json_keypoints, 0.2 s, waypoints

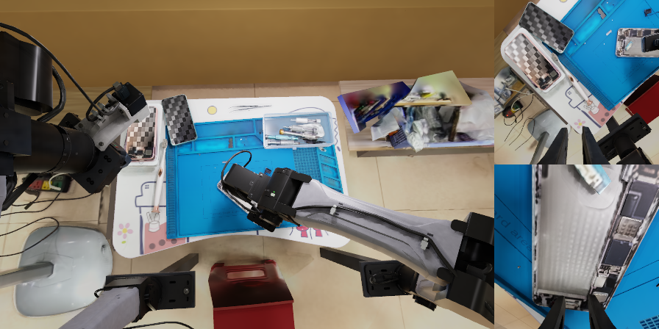R 184 22 24, -1 -1 -100, 85 -52 0, 25. L 264 289 242, 16 -16 -97, -67 -74 1, 16. Camera 146 94 663, 23 -4 -97, -5 -100 3
{"right": {"points": [185.5, 23.5, 143.6, 165.5, 33.9, 23.7, 203.5, 10.5, 23.6]}, "left": {"points": [243.8, 308.5, 359.2, 251.6, 275.9, 242.6, 275.5, 302.5, 242.3]}}

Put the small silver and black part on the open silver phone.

{"right": {"points": [178.4, 26.8, 166.3, 159.1, 33.0, 45.9, 204.1, 29.4, 46.9]}, "left": {"points": [244.0, 308.4, 359.3, 251.6, 276.0, 242.6, 275.4, 302.4, 242.2]}}
